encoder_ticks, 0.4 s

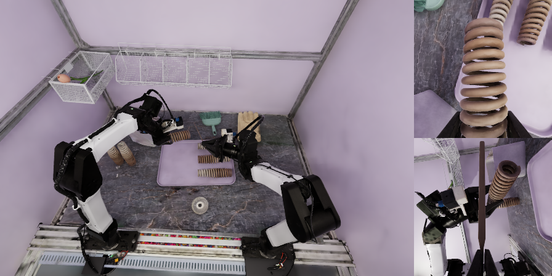R joints 21 87 42 34 -49 90, 336 -43 220, 34 93 -13, -18 -7 -98, 5. L joints -19 105 91 -52 12 47, 403 129 160, 29 -33 -90, -91 -38 -16, 46. Camera -107 -62 824, 62 1 -79, 4 -100 1
2287,3040,2525,2437,1490,3070,5,1831,3241,3084,1456,2184,2588,46

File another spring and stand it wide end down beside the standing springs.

2291,3043,2526,2443,1493,3072,0,1829,3196,3097,1476,2179,2586,0
